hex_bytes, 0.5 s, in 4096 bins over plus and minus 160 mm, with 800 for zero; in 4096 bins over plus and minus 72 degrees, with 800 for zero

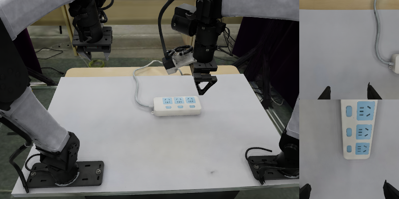R 155 417 517, 1 100 1, -4 -1 100, 91. L -153 349 551, -1 94 33, 100 0 3, 45. Camera 562, 0 69 72, 100 -1 0

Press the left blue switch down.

76E7F67E180080080000B800800800800800800802
